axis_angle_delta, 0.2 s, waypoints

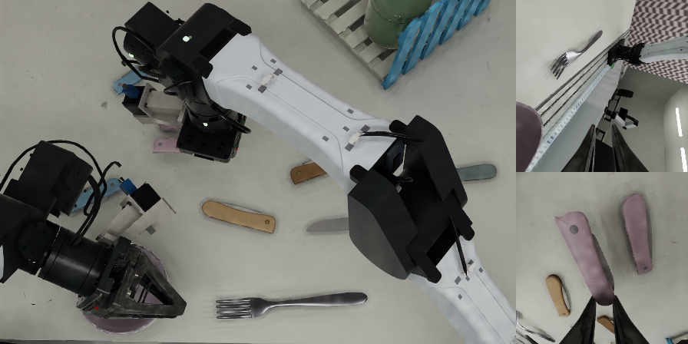R 311 59 50, 0 -1 -100, 97 -24 0, 20. L 90 101 119, -33 -85 -40, 5 -44 90, 20. Camera -2 -3 853, 32 1 -95, 1 -100 -1

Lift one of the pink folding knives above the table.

right position: -0.9 -2.9 2.9; rotation: -0.03 -0.01 1.00 11.4; gripper: 0.0
left position: 0.0 0.0 0.0; gripper: 2.0
